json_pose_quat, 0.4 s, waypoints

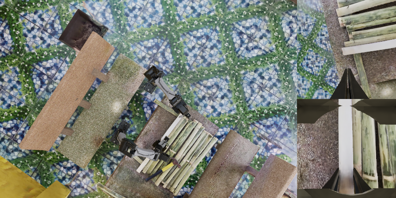R 326 -120 41, 1 48 -88, 100 -8 -3, 33. L 302 184 122, 39 -9 -92, -22 -97 0, 3. Camera 73 126 2012, -2 -1 -100, 83 55 -2
{"right": {"position": [0.326, -0.120, 0.041], "rotation": [0.179, -0.713, -0.656, -0.172], "gripper": 0.033}, "left": {"position": [0.302, 0.184, 0.122], "rotation": [0.023, 0.973, -0.111, 0.203], "gripper": 0.003}}

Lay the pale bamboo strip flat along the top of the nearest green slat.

{"right": {"position": [0.331, -0.121, 0.044], "rotation": [0.173, -0.707, -0.663, -0.175], "gripper": 0.000}}
